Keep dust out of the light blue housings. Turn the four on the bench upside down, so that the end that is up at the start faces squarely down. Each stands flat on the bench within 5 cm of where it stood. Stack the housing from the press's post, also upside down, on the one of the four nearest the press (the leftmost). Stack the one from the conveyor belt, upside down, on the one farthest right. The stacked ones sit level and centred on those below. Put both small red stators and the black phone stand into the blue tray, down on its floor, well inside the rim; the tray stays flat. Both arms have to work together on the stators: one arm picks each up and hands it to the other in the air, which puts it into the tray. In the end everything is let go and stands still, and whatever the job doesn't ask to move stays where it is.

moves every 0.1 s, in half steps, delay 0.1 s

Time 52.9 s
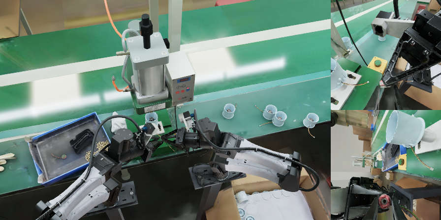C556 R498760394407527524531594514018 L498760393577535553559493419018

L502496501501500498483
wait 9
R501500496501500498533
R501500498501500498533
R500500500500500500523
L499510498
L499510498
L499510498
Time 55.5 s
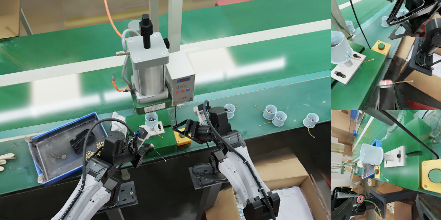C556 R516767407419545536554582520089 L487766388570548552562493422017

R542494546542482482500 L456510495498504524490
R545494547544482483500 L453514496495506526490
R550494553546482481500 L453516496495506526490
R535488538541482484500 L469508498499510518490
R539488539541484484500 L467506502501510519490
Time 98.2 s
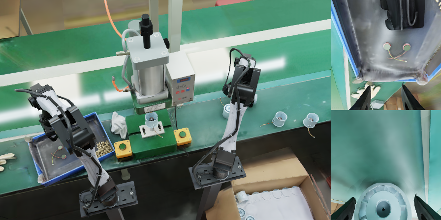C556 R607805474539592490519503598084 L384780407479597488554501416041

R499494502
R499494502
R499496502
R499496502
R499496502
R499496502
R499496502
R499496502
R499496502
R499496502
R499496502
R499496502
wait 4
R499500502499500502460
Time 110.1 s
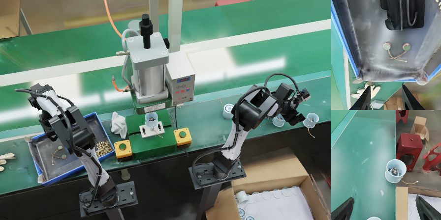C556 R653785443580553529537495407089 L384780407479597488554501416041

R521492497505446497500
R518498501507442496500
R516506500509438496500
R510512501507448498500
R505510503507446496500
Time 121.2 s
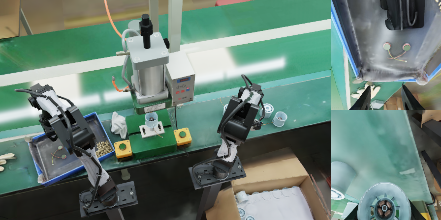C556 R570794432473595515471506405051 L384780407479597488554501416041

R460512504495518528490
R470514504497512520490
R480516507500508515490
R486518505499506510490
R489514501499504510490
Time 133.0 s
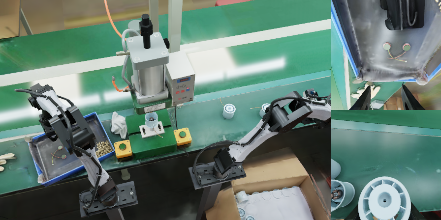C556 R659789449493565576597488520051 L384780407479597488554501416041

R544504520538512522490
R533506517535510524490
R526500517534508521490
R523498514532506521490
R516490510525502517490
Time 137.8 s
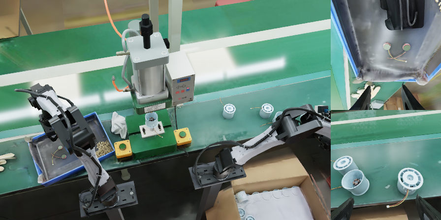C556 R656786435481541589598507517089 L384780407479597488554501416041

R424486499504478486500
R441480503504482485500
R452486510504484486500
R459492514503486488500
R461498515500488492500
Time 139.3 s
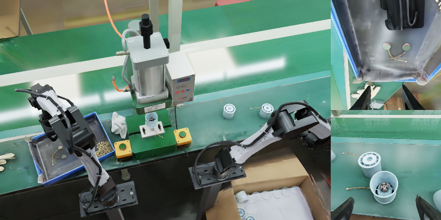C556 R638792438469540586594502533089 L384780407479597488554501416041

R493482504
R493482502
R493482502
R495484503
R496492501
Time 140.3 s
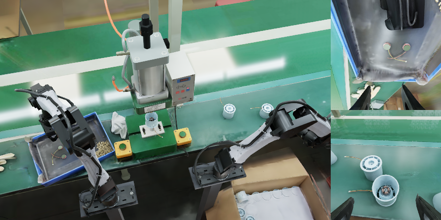C556 R637790439469540586594501533089 L384780407479597488554501416041

R498514508
R494528515
R490538522
R488538524498500506500
R488538522498500508500
R488536515497502512500
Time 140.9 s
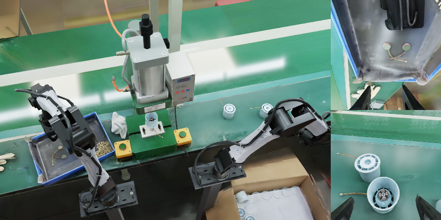C556 R637794443470541586594496534089 L384780407479597488554501416041

R488534513497502512500
R489534510497502512500
R491534510497502512500
R490532508497500512500
R490534508497500512500
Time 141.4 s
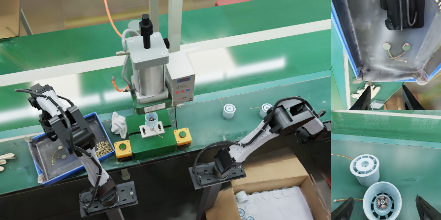C556 R636796446471541586594497534089 L384780407479597488554501416041

R490538508499500510500
R490540508499502510500
R489538503497502512500
R489532501496502514500
R492528500497500512500
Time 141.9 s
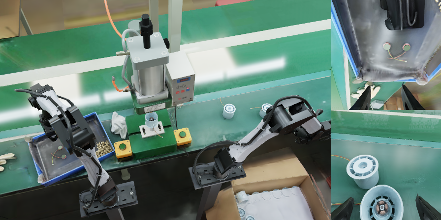C556 R635798447471541586594496534089 L384780407479597488554501416041

R492528498497500510500
R492528498497500510500
R492528498497500510500
R494524498500500508500
R496514499
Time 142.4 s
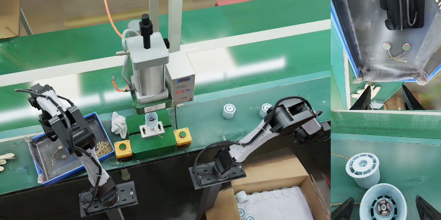C556 R634800447470541586594500533089 L384780407479597488554501416041

hold
hold
hold
hold
hold
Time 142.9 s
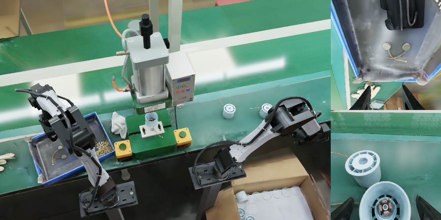C556 R634801447469541586594501533089 L384780407479597488554501416041

hold
R502500499500500500460
R502500499498500499460
R502500499500500500460
R502500499499500498460
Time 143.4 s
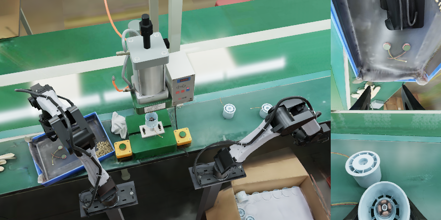C556 R634801447469540586594501533052 L384780407479597488554501416041

R504500501499500498460
R502498499498500499460
hold
R504478499
R504458501
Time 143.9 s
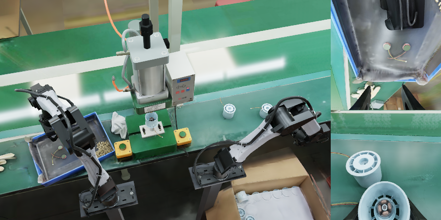C556 R633801447468540586594502534052 L384780407479597488554501416041

R507450489493496486490
R509444480487494472490
R504440468480488458490
R497444458473486452490
R481458456469482453490
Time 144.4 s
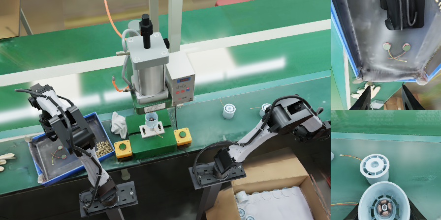C556 R631795444467549581593501537052 L384780407479597488554501416041

R462474455464482455490
R446488461461480459490
R434492468461478461490
R426494476461476461490
R423496478461478461490
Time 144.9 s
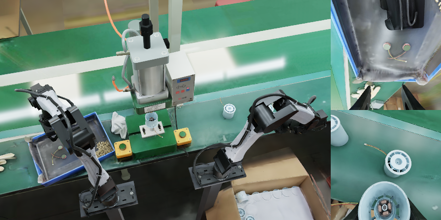C556 R621791438472571564586488550052 L384780407479597488554501416041

R424498482461480461490
R426500483461482461490
R426502483460484463490
R428504481460486463490
R459502481472496472490
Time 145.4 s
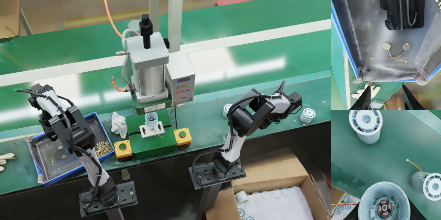C556 R602790437479589541570484570052 L384780407479597488554501416041

R460504479473496470490
R447506480471494468490
R457502484476496473490
R459500481477496471490
R450504478473494468490
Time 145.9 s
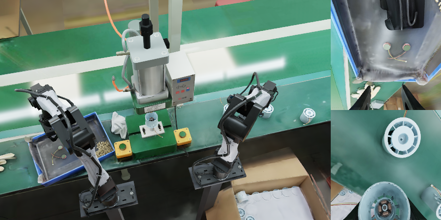C556 R589791436490597524558486580052 L384780407479597488554501416041

R460504479478496474490
R464502480480498468490
R456502480477496463490
R439504480473490460490
R443506481474490456490
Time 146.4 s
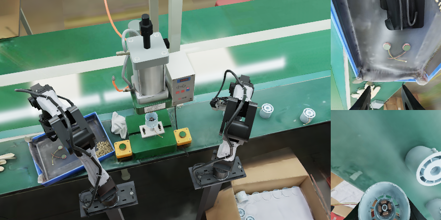C556 R575793434503600507545493589052 L384780407479597488554501416041

R455510484475492454490
R463510490479492455490
R486500505493498465490
R491496512497498466490
R491496510497494466490
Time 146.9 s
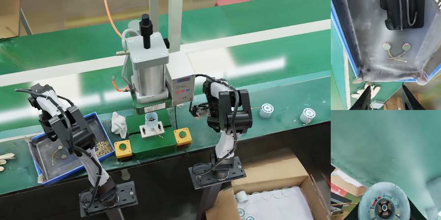C556 R563797430523597489532503595052 L384780407479597488554501416041

R491500510497494472490
R501504511503498480490
R509506515506502485490
R509508513506500487490
R507508512505500489490
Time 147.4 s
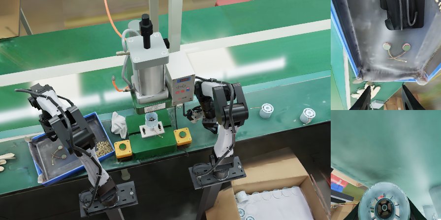C556 R560799429534593484529506596052 L384780407479597488554501416041

R508508510507498489490
R508510508506498491490
R509512504504500491490
R511512497503500490490
R512508495503500490490
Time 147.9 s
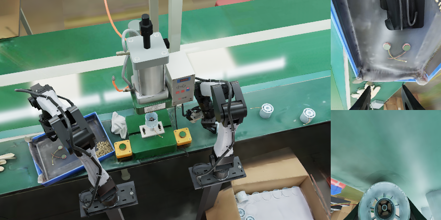C556 R560802431535593485529504596052 L384780407479597488554501416041

R511502497503498490490
R511500499503498490490
R511500499502498492490
R509500498502500492490
R506500500
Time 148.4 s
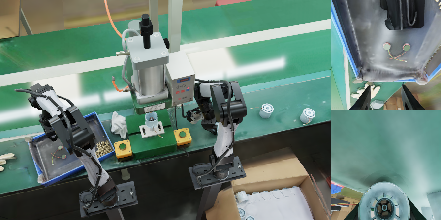C556 R561802430537592486529504596052 L384780407479597488554501416041

hold
hold
hold
hold
hold
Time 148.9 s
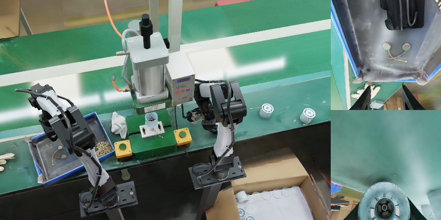C556 R561802431539591486529502596052 L384780407479597488554501416041

R500506500
R500512500
R501510498499500502533
R501504496498500501533
R499500498498500501526
hold
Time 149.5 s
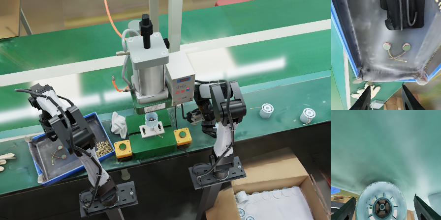C556 R561804431539591487529502596083 L384780407479597488554501416041

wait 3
R499490502502500507500
R502482501505500514500
R504460501508498525500
R508440500512500534500
R507430498512498540500
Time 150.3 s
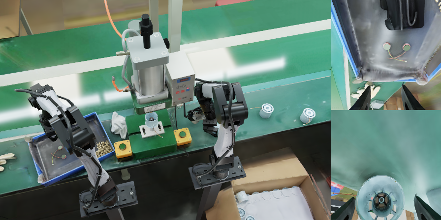C556 R562800431534593488529501596084 L384780407479597488554501416041

R502428499513496545500
R494448507521538537500
R488468515530580527500
R484484512530618520500
R487486509527640515500
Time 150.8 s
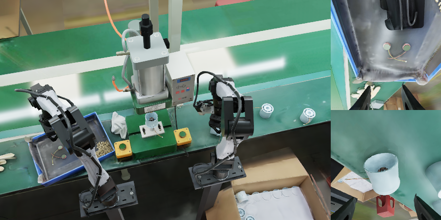C556 R564792429514599493549499587084 L384780407479597488554501416041

R490488508525652515500
R492488508523658514500
R492488508521660514500
R490490508519662515500
R490492506514662516500
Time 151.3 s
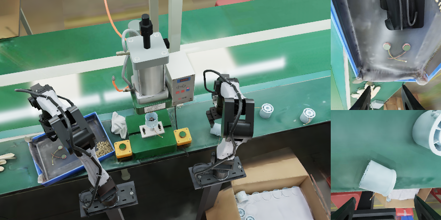C556 R564791429505600496599496514084 L384780407479597488554501416041

R491492502510664517500
R493492502508664519500
R493492502506664518500
R493492504501664519500
R493492504497662520500
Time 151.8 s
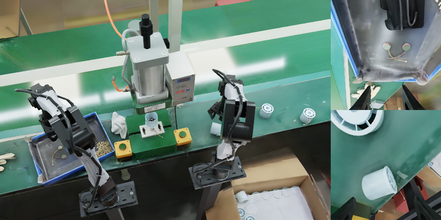C556 R563791429497600499566502425084 L384780407479597488554501416041

R495494505495662519500
R495494503492662521500
R493506502496618532500
R493518504502572540500
R489526501508536548500
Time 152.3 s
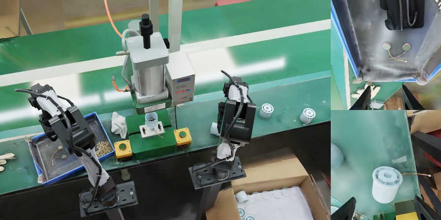C556 R563792429485599502483500401084 L384780407479597488554501416041

R483530502511514551500
R477530502510504540500
R474522504510498525500
R478514505508498517500
R484512504505498512500
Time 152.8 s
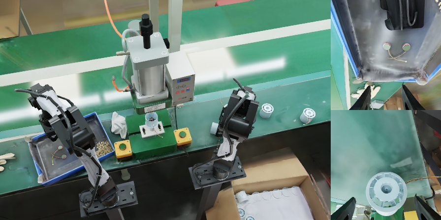C556 R561799430465593509472498404084 L384780407479597488554501416041

R489510503504500509500
R489510501502500507500
R489510501
R487512501
R488510499
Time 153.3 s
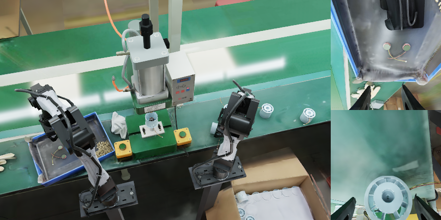C556 R560802431463592510472499404084 L384780407479597488554501416042

R490506499
R490502499
R492500500
R492500500
R491498502
R492498500
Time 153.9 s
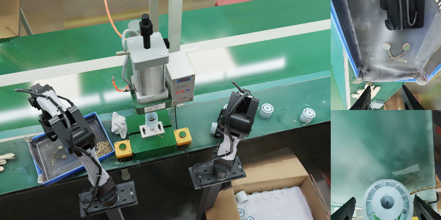C556 R560803430462592510472499404084 L384780407479597488554501416042

R494498500
R496500501
hold
hold
hold
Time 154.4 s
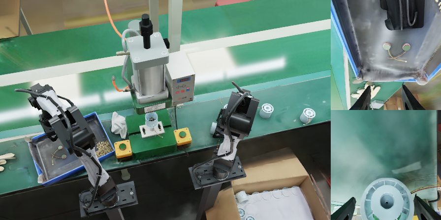C556 R559803431461591510471499404084 L384780407479597488554501416042

hold
R500500500501500498460
R500500500501500498460
R502498501500500500460
R502498499500500500460
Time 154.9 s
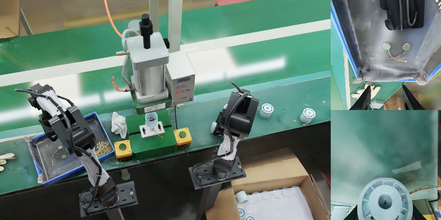C556 R559803431461591510471499404051 L384780407479597488554501416042

R502498501502500499460
R502498501502500499460
R502478499
R502458501
R515454506512488493490
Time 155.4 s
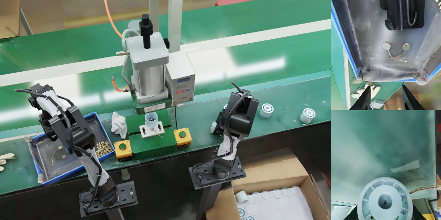C556 R558802429460591509471497404051 L384780407479597488554501416042

R533456523527478484490
R547462525533466478490
R561466518534462474490
R572468519535460470490
R576470518535458468490
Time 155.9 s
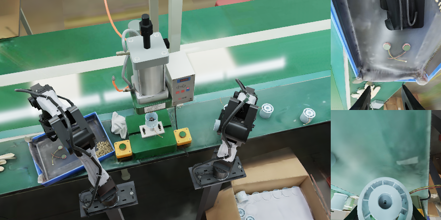C556 R563796430464592516485511402051 L384780407479597488554501416042

R580470517535456468490
R583470516535454468490
R587470517536454466490
R589470517536452466490
R590472518536452464490
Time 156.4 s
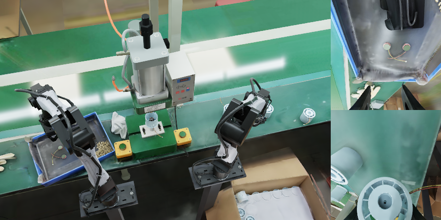C556 R576793431473592527509531405051 L384780407479597488554501416042

R590474520536452464490
R586476519535452468490
R584476518535452470490
R586476519535452470490
R586476521537452468490
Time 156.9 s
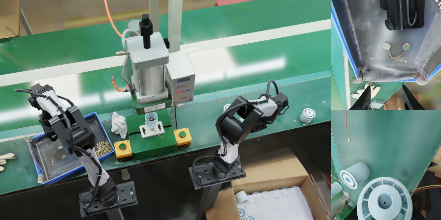C556 R593791432482590540538544418051 L384780407479597488554501416042

R584476520537452468490
R582476519537452468490
R582478519538452467490
R582478519540454467490
R580480519540454467490
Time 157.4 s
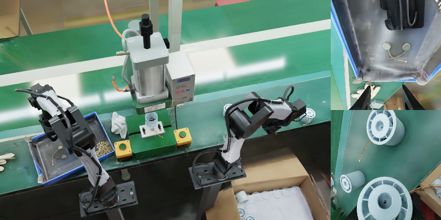C556 R608790433484584553563549440051 L384780407479597488554501416042

R580480519540454467490
R577482520540456465490
R575484520540456465490
R571486521542458466490
R569488520542458466490
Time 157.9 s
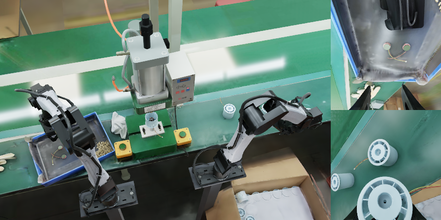C556 R623790435483573566584546471051 L384780407479597488554501416042

R565492521542460466490
R562492525543460464490
R553496526543462464490
R549496527544462466490
R542500530544464466490
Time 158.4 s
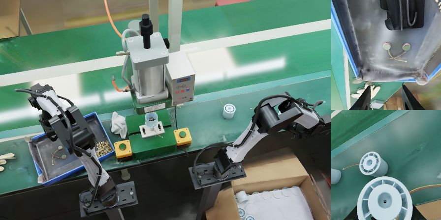C556 R632792439479563575594534498051 L384780407479597488554501416042

R539502531544466466490
R528504534544466466490
R523504537544466466490
R516506533541470469490
R511508530538474473490
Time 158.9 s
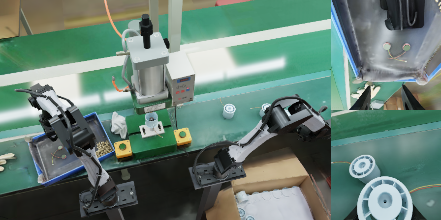C556 R637796444472550582596515524051 L384780407479597488554501416042

R509500521528484480490
R508502517520490489490
R509502513514494493490
R510510511512496495490
R510510511509498496490
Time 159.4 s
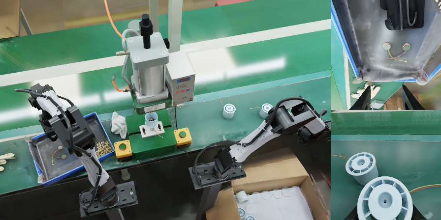C556 R637799446469544584594503533051 L384780407479597488554501416042

R508510510509500498490
R504512509508500500490
R500516508507500504490
R495514505506500508490
R493510504504500507490
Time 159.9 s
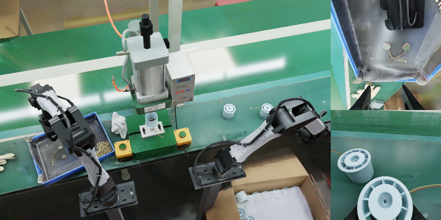C556 R639800446471543585594499533051 L384780407479597488554501416042

R495506505504500507490
R495506505504498507490
R495504505504498507490
R498504506505500505490
R502498507506500502490
R502494507
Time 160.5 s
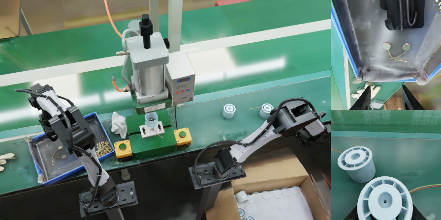C556 R638802446469542585594502533051 L384780407479597488554501416042

R503496505
R503498503
R504498501
hold
hold
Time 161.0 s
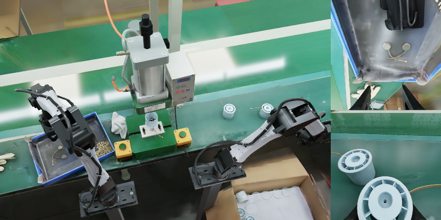C556 R638801447469540586594502533051 L384780407479597488554501416042

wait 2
R500504500
R500508500
R500508500500500500532
R498506499500500500532
R500504500500500500525
hold
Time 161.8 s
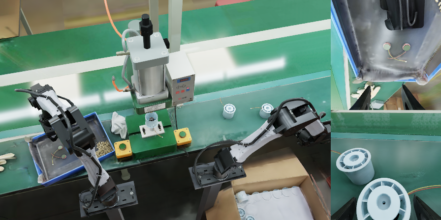C556 R638802447469540586594501533082 L384780407479597488554501416042

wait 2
R504488485
R510476470
R517448453499498496508
R528426441501498488508
R514406469501492480500
